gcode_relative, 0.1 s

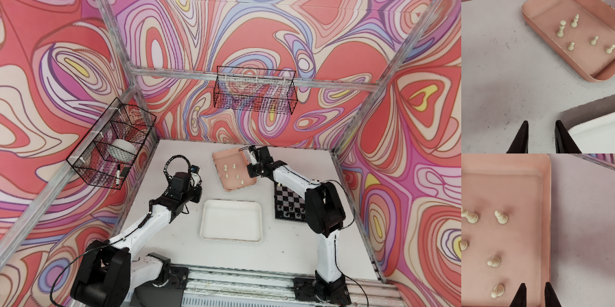R 494 -37 92, 57 27 -77, 42 -91 0, 16. L 336 218 134, 73 -19 -66, -25 -97 0, 22. Camera -93 53 882, 65 3 -76, 7 -100 3

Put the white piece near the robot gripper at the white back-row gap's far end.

T1 G91 G1 X4.2 Y7.2 Z-1.6 A0.3 B-0.5 C0.7 S15.7
T2 G91 G1 X0.0 Y0.0 Z0.0 A0.0 B0.0 C0.0 S22.7
